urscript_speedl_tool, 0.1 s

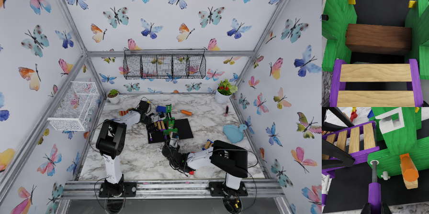R 37 820 382, -27 41 87, 92 37 11, 12. L -24 814 493, 60 79 13, 22 -1 -97, 83. Camera 881, 0 78 63, 100 0 0

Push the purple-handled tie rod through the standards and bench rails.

speedl(in_tool([-0.001, 0.001, -0.003, 0.02, -0.01, 0.01]), a=5) # right
rq_move(255) # right
speedl(in_tool([0.000, 0.000, 0.000, 0.00, 0.00, 0.00]), a=5) # left
rq_move(142) # left
